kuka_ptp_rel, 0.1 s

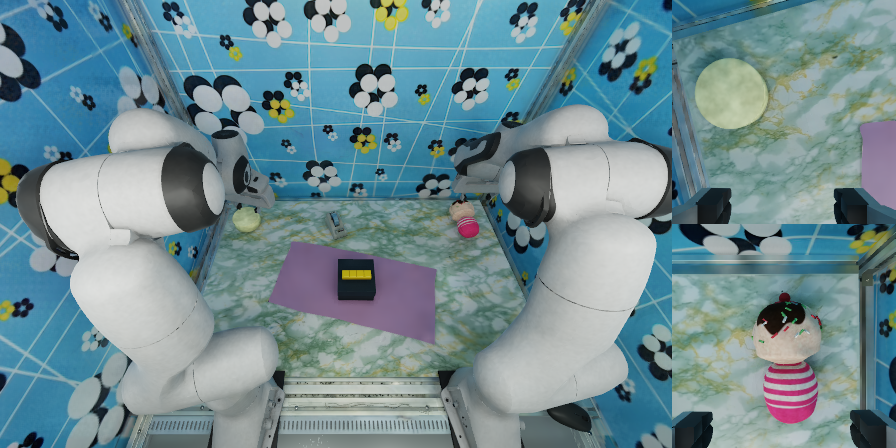R joints 12 23 -25 -116 13 136 24, 588 -431 173, 0 0 -100, 0 -100 0, 78. L joints 14 10 -7 -130 5 138 63, 527 374 187, -2 4 -100, -24 -97 -3, 56. Camera -114 66 881, 63 1 -77, 0 -100 -1

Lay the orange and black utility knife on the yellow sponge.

R: GRIP(78.0)
L: PTP_REL {A1 -0.07, A2 0.02, A3 0.07, A4 0.02, A5 -0.07, A6 -0.01, A7 0.06}
L: GRIP(55.9)
